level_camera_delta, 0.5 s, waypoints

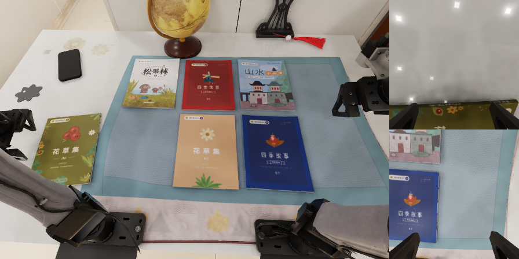R 349 380 274, -1 96 27, 100 0 1, 90. L -491 517 274, -1 100 4, -9 -4 100, 91. Camera 545, -2 86 51, 100 2 0

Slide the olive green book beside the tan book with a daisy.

R561491486496507499502 L497510497497500500501
